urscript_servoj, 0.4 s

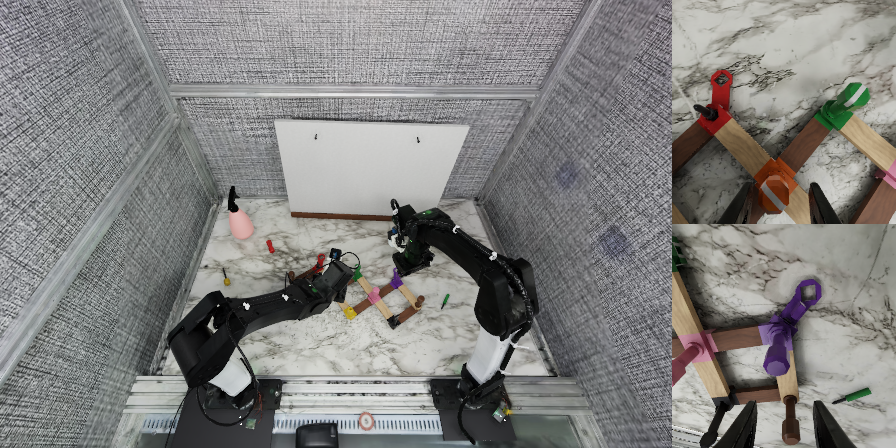R joints 23 106 89 -74 0 -2, 316 -166 114, 0 0 -100, 42 -91 0, 40. L joints -48 89 49 -13 -21 -27, 297 63 85, 64 -18 -75, -25 -97 2, 39. Camera -124 59 886, 64 0 -77, 0 -100 0
servoj([0.4078, 1.8549, 1.5586, -1.2847, -0.0026, -0.0323]) # right
rq_move(147) # right
servoj([-0.8366, 1.5539, 0.8491, -0.2221, -0.3670, -0.4789]) # left
rq_move(147) # left

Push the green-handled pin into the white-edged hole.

servoj([0.3169, 1.7703, 1.4432, -1.2373, -0.0024, -0.5179]) # right
rq_move(146) # right
servoj([-0.8326, 1.5733, 0.8426, -0.2141, -0.3832, -0.4726]) # left
rq_move(146) # left
